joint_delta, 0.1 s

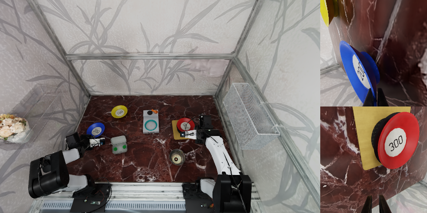R joints 0 70 48 -40 0 -90, 297 -310 122, 48 -1 -88, 88 -1 48, 12. L joints 24 81 21 17 18 106, 313 391 38, 75 0 -66, -66 -1 -75, 4. Camera -107 -85 905, 63 1 -78, 1 -100 -1

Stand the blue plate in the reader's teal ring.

R500500500500500500499 L501423534398502499496
